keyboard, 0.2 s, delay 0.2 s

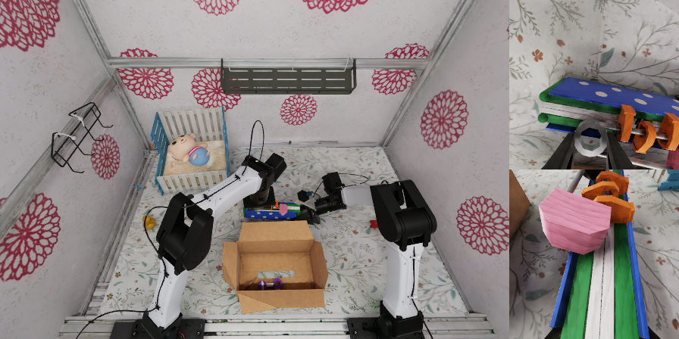R 136 785 426, -89 46 -4, -4 2 100, 43. L 2 713 421, -4 98 18, 99 2 12, 29. Camera 803, -1 77 64, 100 1 0

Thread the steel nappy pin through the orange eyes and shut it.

R> x15 L> d1 w2 q4 j1 x29
